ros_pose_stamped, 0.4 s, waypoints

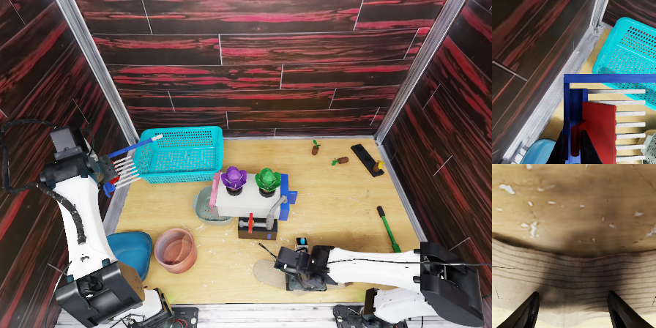R 103 -115 16, 13 1 -99, -1 -100 -1, 65. L 326 474 297, 55 32 -77, 51 -86 1, 15. Camera -117 52 882, 63 0 -78, -1 -100 -1
right_pose: {position: {x: 0.1034, y: -0.1154, z: 0.0162}, orientation: {x: -0.998, y: 0.008, z: -0.065, w: 0.005}}
right_gripper: {position: 0.0650}
left_pose: {position: {x: 0.3257, y: 0.4741, z: 0.2966}, orientation: {x: -0.906, y: -0.252, z: -0.328, w: 0.087}}
left_gripper: {position: 0.0154}

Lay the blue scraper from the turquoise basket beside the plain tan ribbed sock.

right_pose: {position: {x: 0.1013, y: -0.1192, z: 0.0142}, orientation: {x: -0.998, y: 0.004, z: -0.059, w: -0.002}}
right_gripper: {position: 0.0656}
left_pose: {position: {x: 0.2135, y: 0.4163, z: 0.2680}, orientation: {x: -0.894, y: -0.308, z: -0.317, w: 0.076}}
left_gripper: {position: 0.0000}
